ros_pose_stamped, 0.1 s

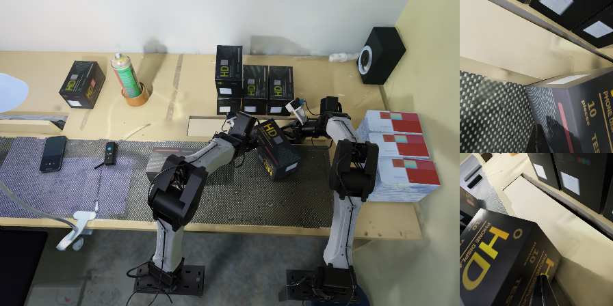R 520 -126 69, 24 83 -50, 77 -48 -42, 0. L 458 1 78, 55 -25 -80, 21 -88 42, 0. Camera -82 33 950, 49 3 -87, 4 -100 -1
right_pose: {position: {x: 0.5202, y: -0.1265, z: 0.0688}, orientation: {x: -0.802, y: -0.331, z: -0.310, w: 0.389}}
right_gripper: {position: 0.0000}
left_pose: {position: {x: 0.4579, y: 0.0009, z: 0.0784}, orientation: {x: 0.934, y: 0.164, z: 0.262, w: 0.177}}
left_gripper: {position: 0.0000}

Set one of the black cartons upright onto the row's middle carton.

right_pose: {position: {x: 0.5012, y: -0.1579, z: 0.0846}, orientation: {x: -0.798, y: -0.334, z: -0.325, w: 0.382}}
left_pose: {position: {x: 0.4281, y: 0.0011, z: 0.1000}, orientation: {x: 0.933, y: 0.169, z: 0.266, w: 0.176}}
